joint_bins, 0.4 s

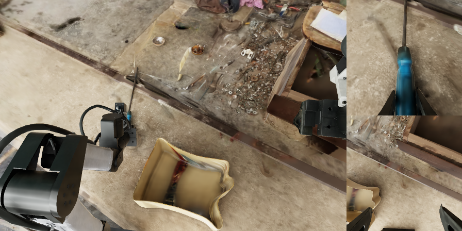R joints -13 78 100 -85 -7 -11, 278 -262 318, 47 2 -88, 0 -100 -2, 92. L joints 2 100 28 30 -3 -2, 379 242 19, 75 8 -66, 10 -100 -1, 27. Camera 9 2 729, 53 9 -85, 12 -99 -3

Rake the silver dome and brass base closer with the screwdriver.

128 128 128 128 128 128 255 99 130 151 109 106 109 0
